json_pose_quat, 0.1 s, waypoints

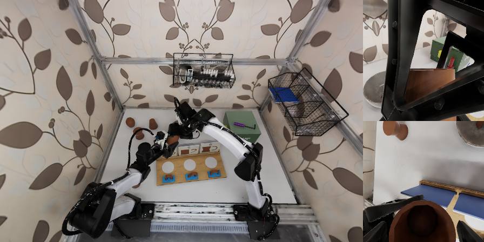R 318 99 231, 16 51 -84, 19 -85 -48, 79. L 308 113 201, 70 -70 -11, -69 -71 11, 56. Camera -124 55 898, 63 1 -77, 1 -100 -1
{"right": {"position": [0.318, 0.099, 0.231], "rotation": [0.260, -0.957, -0.074, -0.103], "gripper": 0.079}, "left": {"position": [0.308, 0.113, 0.201], "rotation": [0.288, 0.705, -0.246, 0.600], "gripper": 0.056}}

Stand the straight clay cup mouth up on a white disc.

{"right": {"position": [0.322, 0.102, 0.230], "rotation": [0.266, -0.955, -0.074, -0.110]}, "left": {"position": [0.308, 0.112, 0.202], "rotation": [0.289, 0.705, -0.246, 0.599], "gripper": 0.050}}
